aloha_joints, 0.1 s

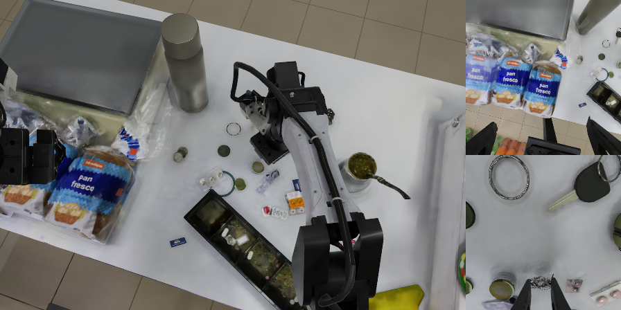R joints 23 147 132 -68 -4 -31, 476 10 25, 8 12 -99, 82 -57 0, 18. L joints 28 79 98 -85 7 12, 254 323 309, 42 9 -90, 25 -97 2, 92. Camera 153 -4 782, 35 11 -93, 30 -96 0
[0.484, 1.371, 1.711, -1.489, 0.121, 0.208, 1.00, 0.406, 2.573, 2.301, -1.181, -0.071, -0.546, 0.20]

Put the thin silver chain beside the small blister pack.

[0.484, 1.371, 1.711, -1.489, 0.121, 0.208, 1.00, 0.389, 2.601, 2.347, -1.171, -0.100, -0.542, 0.13]
